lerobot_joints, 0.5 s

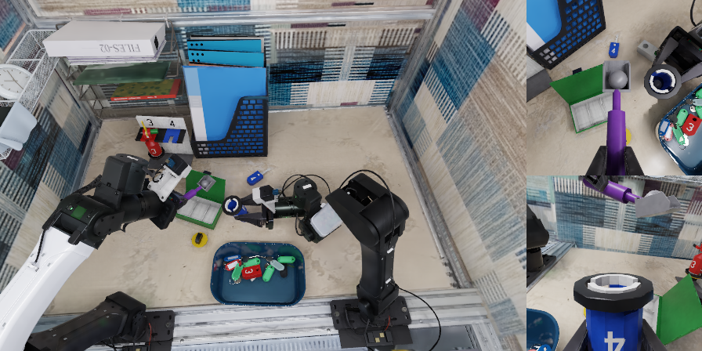R joints 33 110 33 78 -57 -6, 253 24 137, 0 100 0, 99 0 12, 40. L joints -29 56 64 -56 8 13, 228 155 251, 51 -45 -73, -69 -72 -4, 16. Camera -148 -19 889, 56 -3 -83, -6 -100 0
{"right_j1.pos": 32.6, "right_j2.pos": 110.0, "right_j3.pos": 33.3, "right_j4.pos": 78.0, "right_j5.pos": -56.8, "right_j6.pos": -6.3, "right_grip.pos": 43, "left_j1.pos": -28.5, "left_j2.pos": 55.8, "left_j3.pos": 64.3, "left_j4.pos": -55.7, "left_j5.pos": 8.1, "left_j6.pos": 13.3, "left_grip.pos": 17}

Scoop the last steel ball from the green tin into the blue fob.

{"right_j1.pos": 32.6, "right_j2.pos": 110.0, "right_j3.pos": 33.3, "right_j4.pos": 78.0, "right_j5.pos": -56.8, "right_j6.pos": -6.3, "right_grip.pos": 0, "left_j1.pos": -26.8, "left_j2.pos": 60.7, "left_j3.pos": 63.7, "left_j4.pos": -62.1, "left_j5.pos": 20.5, "left_j6.pos": 32.2, "left_grip.pos": 0}
